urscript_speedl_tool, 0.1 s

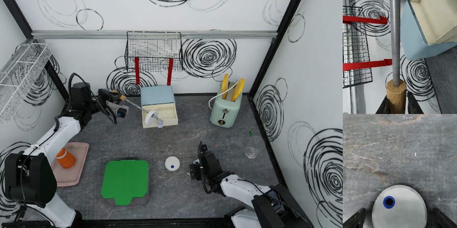R 151 877 400, -12 77 62, 98 0 19, 89. L -225 629 612, 57 35 74, -21 94 -28, 22. Camera 895, 1 77 63, 100 -1 0

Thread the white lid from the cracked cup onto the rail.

speedl(in_tool([-0.001, 0.000, 0.006, 0.00, 0.00, 0.00]), a=5) # right
rq_move(0) # right
speedl(in_tool([0.000, 0.000, 0.000, 0.00, 0.00, 0.00]), a=5) # left
rq_move(255) # left
